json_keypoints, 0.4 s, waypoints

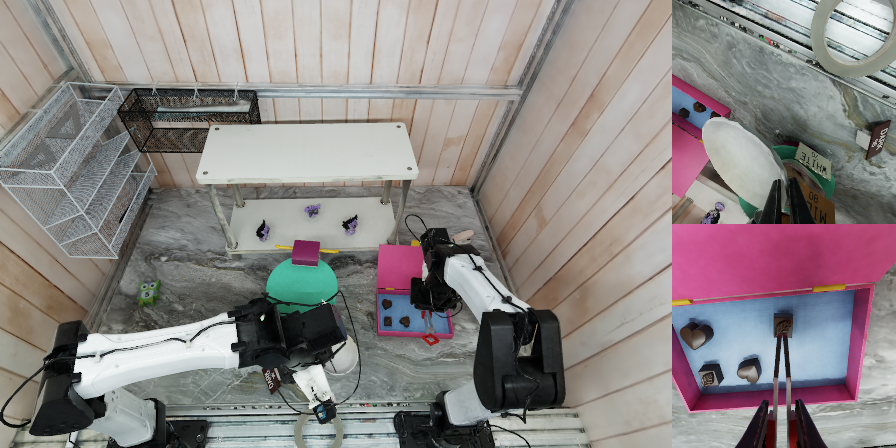R 263 -299 80, 6 -1 -100, -16 -99 0, 19. L 110 -32 171, 17 -27 -95, -36 88 -32, 5. Camera -118 -57 882, 63 -2 -78, -2 -100 1
{"right": {"points": [255.4, -298.1, 199.9, 266.3, -279.9, 80.1, 259.9, -318.7, 80.1]}, "left": {"points": [89.7, 0.6, 284.2, 105.3, -21.2, 166.6, 114.4, -43.5, 174.6]}}

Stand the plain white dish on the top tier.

{"right": {"points": [255.2, -298.1, 199.8, 265.6, -283.1, 80.1, 260.3, -315.6, 80.1]}, "left": {"points": [118.0, 22.5, 361.7, 142.0, -21.7, 252.3, 149.0, -37.6, 262.1]}}
